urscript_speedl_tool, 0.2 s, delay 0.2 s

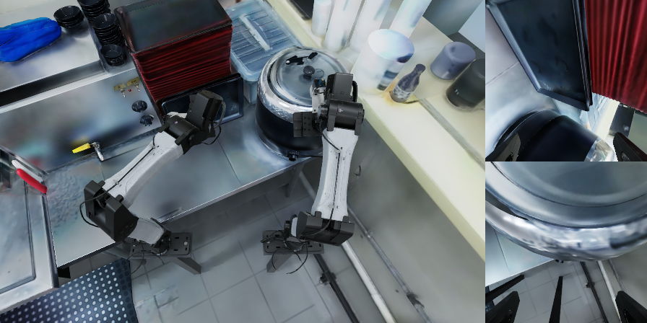R 208 668 468, -2 87 50, 100 0 6, 95. L -123 706 550, -4 59 80, -4 -81 59, 89. Camera 992, 0 89 46, 100 0 0

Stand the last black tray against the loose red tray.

halt
